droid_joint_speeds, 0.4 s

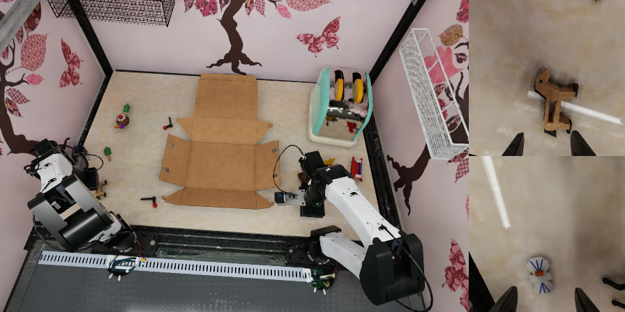R joints 17 59 34 -64 0 -72, 131 -266 54, 3 0 -100, 100 -2 3, 49. L joints 47 71 41 -50 5 29, 160 450 55, 17 5 -98, 27 -96 0, 41. Camera -184 -35 915, 50 1 -87, 6 -100 2

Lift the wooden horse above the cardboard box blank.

[0.00, -0.02, -0.01, 0.00, 0.00, 0.01, 0.47, -0.02, 0.03, -0.03, 0.06, 0.00, -0.01, 0.56]
